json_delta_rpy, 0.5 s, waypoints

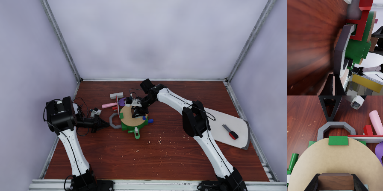R 394 130 74, -15 70 -70, 98 21 0, 46. L 343 288 17, 16 -88 -44, 14 -43 89, 5. Camera -155 47 862, 66 2 -75, 1 -100 -2

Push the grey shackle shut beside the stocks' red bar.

{"right": {"position": {"x": -0.1, "y": -0.2, "z": 0.0}, "grip": 0.00}, "left": {"position": {"x": -3.3, "y": 12.2, "z": 2.8}, "rotation": {"roll": -0.4, "pitch": 0.0, "yaw": 0.2}, "grip": 0.04}}
